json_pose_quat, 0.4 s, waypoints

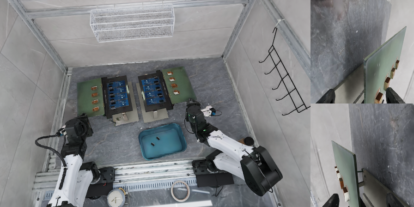R 315 -226 137, 90 -4 -43, -43 1 -90, 54. L 269 337 135, 81 12 -57, 57 8 82, 63. Camera -112 -12 973, 47 -2 -88, -8 -100 -1
{"right": {"position": [0.315, -0.226, 0.137], "rotation": [0.367, -0.587, 0.609, -0.389], "gripper": 0.054}, "left": {"position": [0.269, 0.337, 0.135], "rotation": [0.302, 0.581, 0.671, 0.349], "gripper": 0.063}}

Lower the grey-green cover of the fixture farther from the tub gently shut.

{"right": {"position": [0.315, -0.226, 0.136], "gripper": 0.055}, "left": {"position": [0.299, 0.342, 0.134], "rotation": [0.282, 0.605, 0.651, 0.362], "gripper": 0.057}}
